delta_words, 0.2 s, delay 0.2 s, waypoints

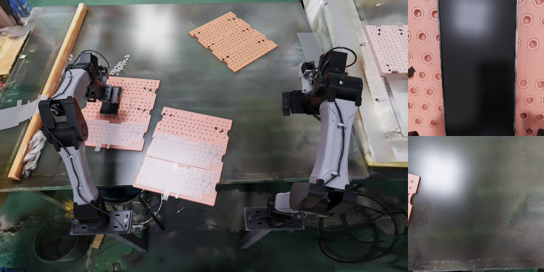R 302 626 475, 0 88 47, 100 0 1, 92. L -422 858 684, -3 96 27, 100 4 -3, 92. Camera 932, 1 86 51, 100 -1 0

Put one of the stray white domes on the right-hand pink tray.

R right 0 L right 1 up 35 away 7 tipaway 5 cw 1 tipright 1 open 1
